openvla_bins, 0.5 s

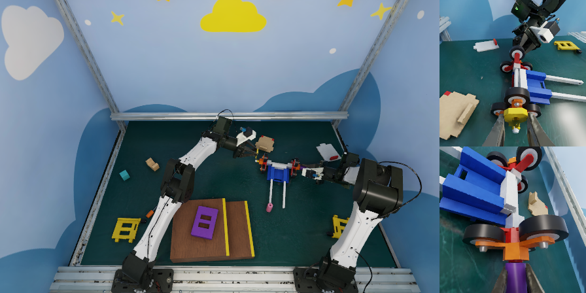R 375 96 1014, -71 -17 68, 13 -99 -12, 20. L 154 22 996, 94 30 14, -14 74 -65, 23. Camera 892, -1 -63 -78

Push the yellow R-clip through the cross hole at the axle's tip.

128 128 128 128 128 128 0 127 129 129 127 127 127 0
